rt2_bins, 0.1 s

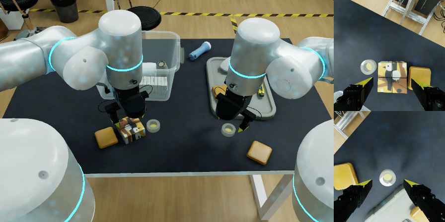R 631 -195 45, 1 0 -100, 71 70 1, 72. L 636 148 70, 0 0 -100, -48 88 0, 81. Camera 53 44 795, 65 -2 -76, -2 -100 1

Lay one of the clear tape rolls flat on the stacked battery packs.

0 128 128 125 128 128 128 30 128 128 128 128 128 128 0
